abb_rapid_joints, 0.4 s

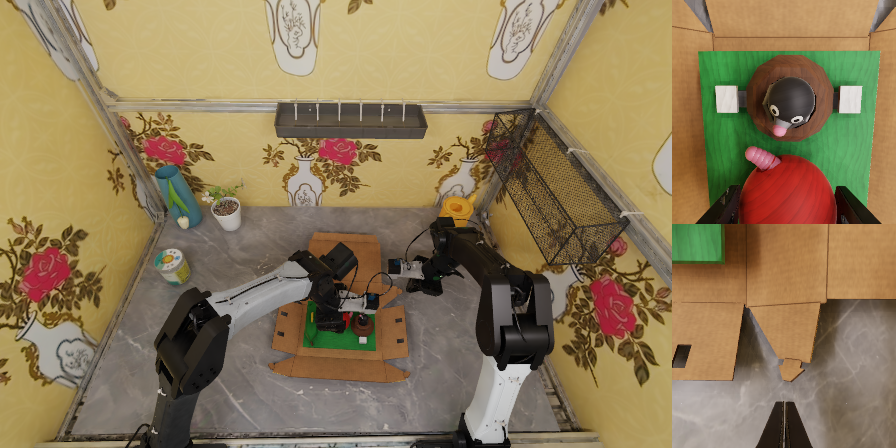R joints 0 114 86 -59 -22 -86, 382 -243 63, 3 37 -93, 100 -6 1, 0. L joints -46 120 97 -55 12 47, 289 -43 77, -1 -30 -95, -100 7 -1, 57. Camera -68 -16 845, 66 -2 -75, -2 -100 1
T_ROB_R: MoveAbsJ [-0.5,114.3,85.7,-59.3,-22.2,-86.2], vmax, fine, tool0;
T_ROB_R: g_MoveTo 0.0;
T_ROB_L: MoveAbsJ [-46.1,119.6,97.1,-55.0,12.3,47.4], vmax, fine, tool0;
T_ROB_L: g_MoveTo 56.7;

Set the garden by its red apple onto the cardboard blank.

T_ROB_L: MoveAbsJ [-46.5,120.7,94.1,-50.0,12.3,47.1], vmax, fine, tool0;
T_ROB_L: g_MoveTo 40.3;
